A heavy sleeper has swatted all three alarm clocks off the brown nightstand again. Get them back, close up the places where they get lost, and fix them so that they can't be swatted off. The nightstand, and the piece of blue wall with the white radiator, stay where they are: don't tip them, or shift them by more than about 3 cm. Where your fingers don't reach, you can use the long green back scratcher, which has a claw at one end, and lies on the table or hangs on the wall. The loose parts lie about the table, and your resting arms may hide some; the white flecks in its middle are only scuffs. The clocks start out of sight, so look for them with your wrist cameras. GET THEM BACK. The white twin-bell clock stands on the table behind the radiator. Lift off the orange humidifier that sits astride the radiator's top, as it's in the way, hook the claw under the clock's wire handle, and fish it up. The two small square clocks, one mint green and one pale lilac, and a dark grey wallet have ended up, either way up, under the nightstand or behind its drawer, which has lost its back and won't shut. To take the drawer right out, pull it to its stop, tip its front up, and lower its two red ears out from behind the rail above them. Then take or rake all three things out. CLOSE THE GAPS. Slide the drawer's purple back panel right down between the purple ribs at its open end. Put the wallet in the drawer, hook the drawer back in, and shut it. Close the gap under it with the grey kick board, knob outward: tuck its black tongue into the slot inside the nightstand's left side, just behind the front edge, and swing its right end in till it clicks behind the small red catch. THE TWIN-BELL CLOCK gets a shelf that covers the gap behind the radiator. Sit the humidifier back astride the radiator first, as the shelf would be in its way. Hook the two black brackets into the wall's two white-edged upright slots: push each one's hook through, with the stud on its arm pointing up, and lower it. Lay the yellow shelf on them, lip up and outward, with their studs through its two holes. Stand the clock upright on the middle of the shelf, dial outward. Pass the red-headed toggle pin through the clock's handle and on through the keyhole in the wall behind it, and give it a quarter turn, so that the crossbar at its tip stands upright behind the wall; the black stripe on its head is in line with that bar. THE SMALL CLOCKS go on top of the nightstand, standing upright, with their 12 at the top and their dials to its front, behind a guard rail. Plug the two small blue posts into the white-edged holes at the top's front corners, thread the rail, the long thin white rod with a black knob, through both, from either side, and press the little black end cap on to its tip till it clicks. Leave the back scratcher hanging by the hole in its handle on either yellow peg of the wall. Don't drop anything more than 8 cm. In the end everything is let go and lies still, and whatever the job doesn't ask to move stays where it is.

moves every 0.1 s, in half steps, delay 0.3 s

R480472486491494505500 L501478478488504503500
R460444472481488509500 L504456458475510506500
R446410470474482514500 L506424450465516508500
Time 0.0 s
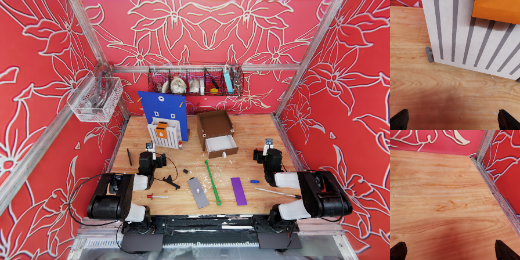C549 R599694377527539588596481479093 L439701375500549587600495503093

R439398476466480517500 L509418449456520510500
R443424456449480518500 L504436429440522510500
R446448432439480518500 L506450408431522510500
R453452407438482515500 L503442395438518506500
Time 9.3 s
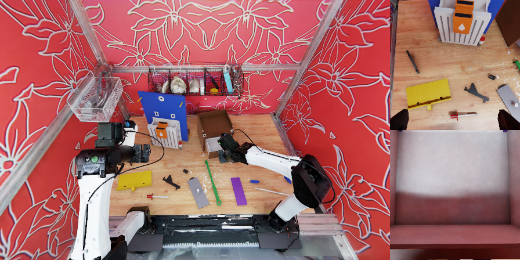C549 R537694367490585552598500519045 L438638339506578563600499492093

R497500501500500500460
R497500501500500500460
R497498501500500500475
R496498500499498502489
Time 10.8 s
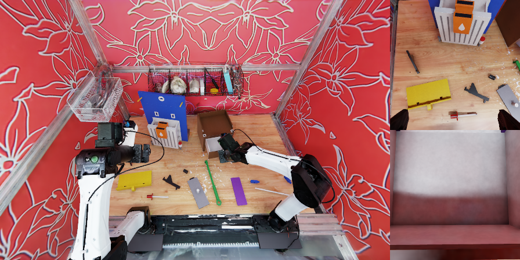C549 R537694367491585552598499519012 L438638339506578563600499492093

R507474448481498498490
R506466459476498495490
R505460469471498495490
R502460477471498495490
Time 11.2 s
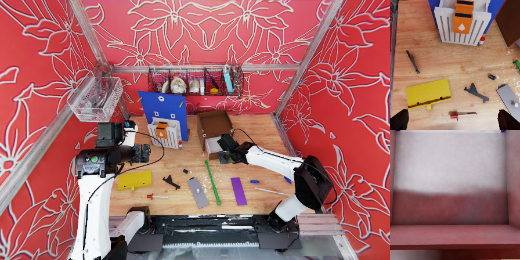C549 R537693363492588548598499518012 L438638339506578563600499492093

R502462481471498495490
R501462483471498495490
R502464486471498495490
R501466487471498495490
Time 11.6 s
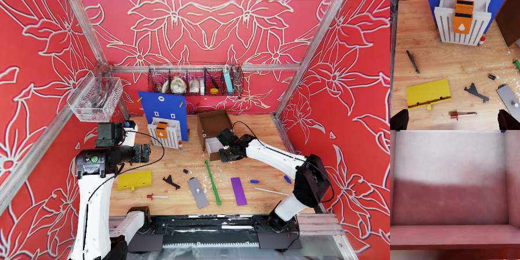C549 R538687361494593535598499518012 L438638339506578563600499492093

R501472487471496495490
R502476486471496495490
R502484486478496496490
R501492483486496498490
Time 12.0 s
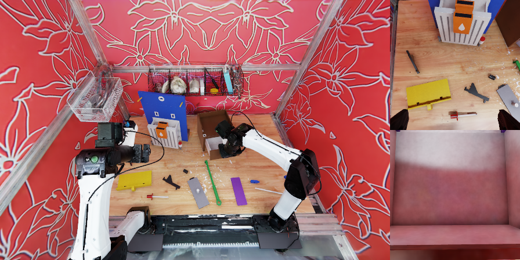C549 R537682361497598521599499517012 L438638339506578563600499492093

R501498483491496500490
R501500483494496499490
R501500483494496499490
R501500483494496499490
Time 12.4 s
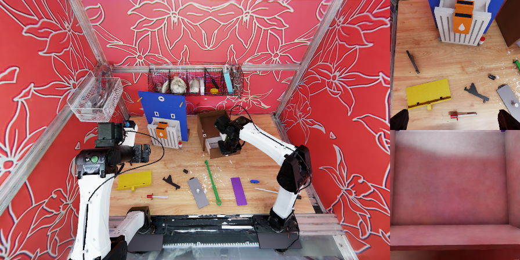C549 R537680361499599514599499517012 L438638339506578563600499492093

R501500485494496499490
R501498487495496502490
R501498487495496502490
R501498487496496500490
R500498487496496500490
R501498487
R501498487
R501500487
R501500487
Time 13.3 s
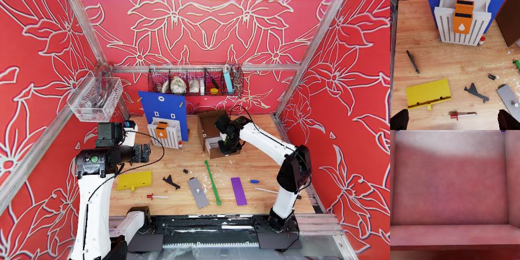C549 R538680361499599513598499518012 L438638339506578563600499492093

R501500489
R501500489
R506502472494502499490
R510506454493504497490
R509496429496498500490
R506484412499492502490
R527482453514498507490
R558484503527512508490
R584492533532522506490
R562496551532524502490
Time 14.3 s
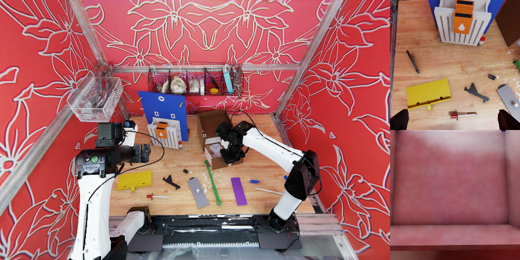C549 R538679345497600501597503526012 L438638339506578563600499492093

R556508568539520503490
R561518582543520502490
R579526590547522502490
R562512589544520501490
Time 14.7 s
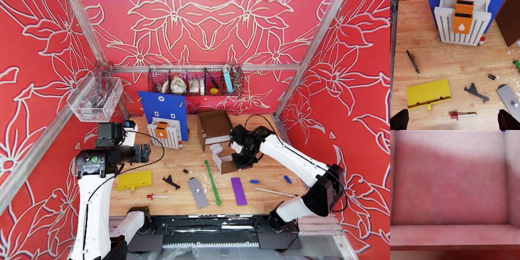C549 R549678339492600504597507524012 L438638339506578563600499492093

R558508598551516500490
R563510605555516499490
R581516606560518499490
R564504599553518496490
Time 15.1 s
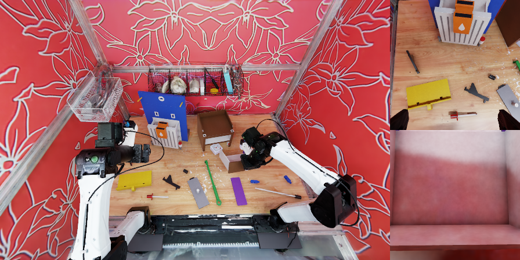C549 R559682341489599511598509520012 L438638339506578563600499492093

R563498596554516494490
R571500593554518492490
R584504586553522490490
R592508572546528486490
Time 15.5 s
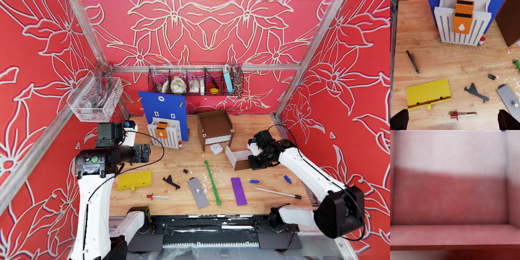C549 R569687346487596523598509519012 L438638339506578563600499492093

R592508563542528486490
R573500561537528487490
R552490560532522488490
R534478564532518488490
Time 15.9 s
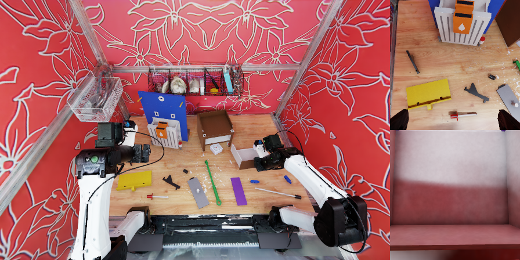C549 R578691348489594533598506517012 L438638339506578563600499492093

R530476563529520489490
R530478558527520490490
R531480556527520490490
R530480554525520490490
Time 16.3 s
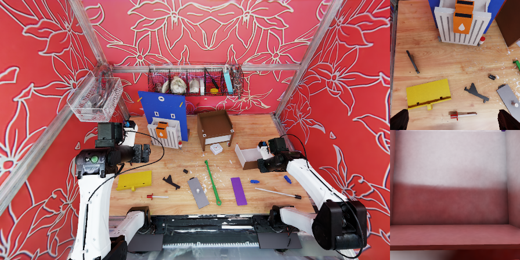C549 R582694348490593536599505514012 L438638339506578563600499492093

R526496563530518492490
R520510571536514495490
R513536557528508498490
R509542546521506499490
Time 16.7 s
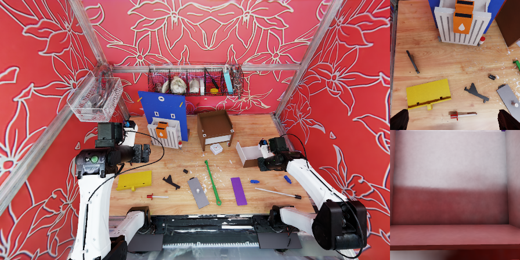C549 R584693351493591541599502511012 L438638339506578563600499492093

R506538538517504497490
R505524536517504497490
R507516532516504499490
R506510529514502498490
